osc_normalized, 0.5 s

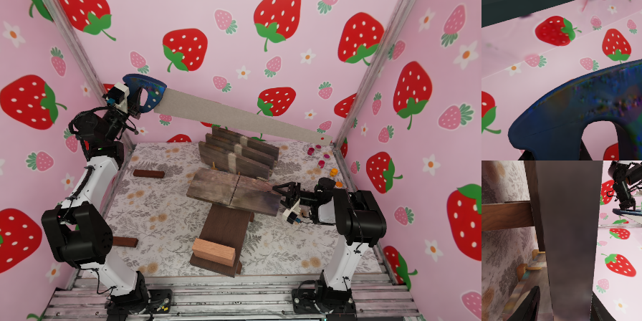R 347 -167 143, 24 97 -1, 4 0 100, 46. L 496 295 518, 78 -44 45, -18 -84 -51, 27. Camera -122 -29 871, 66 0 -75, 0 -100 0

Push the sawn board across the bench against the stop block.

[0.000, 0.000, 0.008, 0.000, -0.024, 0.000, 1.00, 0.000, 0.000, 0.000, 0.000, 0.000, 0.000, 1.00]
